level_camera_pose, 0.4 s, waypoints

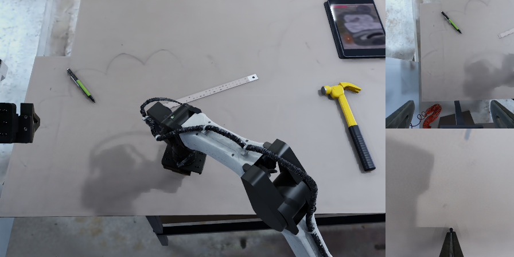R -7 855 286, 2 99 -11, 96 -4 -26, 1. L -335 561 285, 0 88 47, 100 1 -3, 94. Camera 874, 1 90 44, 100 -2 0
R498714322502599489596496474001 L416640321500588547600501497094

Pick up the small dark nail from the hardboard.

R496713322499600491596499474000
